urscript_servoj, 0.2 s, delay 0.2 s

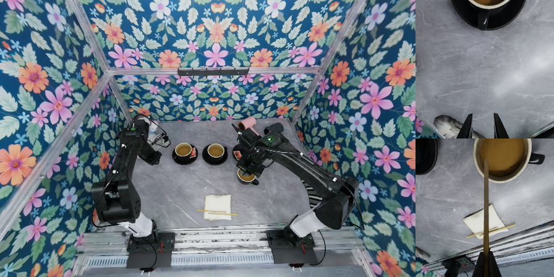R joints 37 88 88 -79 -9 75, 226 -101 202, 3 21 -98, -58 -79 -19, 5. L joints 4 90 84 -73 9 41, 317 308 173, 16 -12 -98, -61 -79 0, 21. Camera -126 67 876, 64 -2 -77, -2 -100 0
servoj([0.6488, 1.5328, 1.5297, -1.3780, -0.1530, 1.3078]) # right
rq_move(242) # right
servoj([0.0742, 1.5783, 1.4593, -1.2782, 0.1535, 0.7213]) # left
rq_move(199) # left

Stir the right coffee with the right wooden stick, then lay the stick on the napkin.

servoj([0.7954, 1.3002, 1.2276, -1.0833, -0.0079, 1.1296]) # right
rq_move(255) # right
rq_move(197) # left
